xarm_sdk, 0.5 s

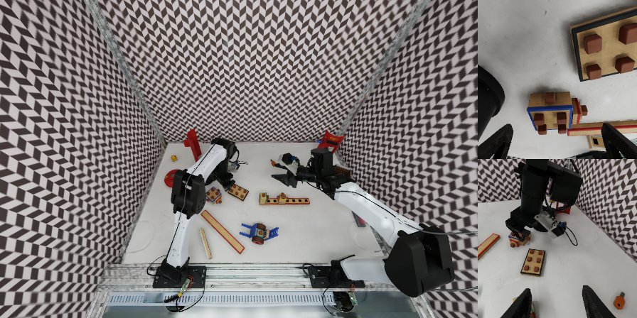R 355 -88 221, 41 82 -41, 91 -38 15, 52. L 375 165 77, -18 13 -97, -70 -71 3, 89. Camera -44 66 797, 63 1 -78, 0 -100 -1
right.set_servo_cartesian([355.2, -87.5, 221.0, 160.1, -64.3, 85.3])
right.set_gripper_position(479)
left.set_servo_cartesian([375.4, 164.7, 77.5, 178.2, 12.8, -45.1])
left.set_gripper_position(828)

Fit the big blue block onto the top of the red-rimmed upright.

right.set_servo_cartesian([355.2, -87.5, 220.8, 159.8, -64.3, 85.6])
right.set_gripper_position(489)
left.set_servo_cartesian([373.4, 180.0, 63.6, 179.7, 15.6, -43.0])
left.set_gripper_position(835)
